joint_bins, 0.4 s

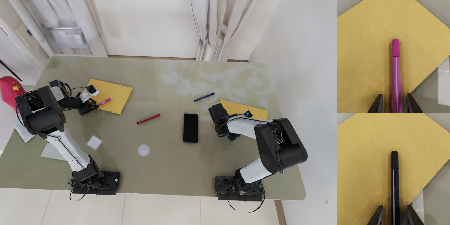R joints 21 91 36 -27 41 77, 264 -327 27, 33 -57 -75, -86 -51 1, 31. L joints 30 115 68 -36 40 81, 373 399 30, 41 -51 -76, -80 -60 -3, 30. Camera -127 -1 869, 49 1 -87, 4 -100 1

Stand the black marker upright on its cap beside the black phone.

128 127 127 130 127 127 49 128 129 129 126 128 129 49
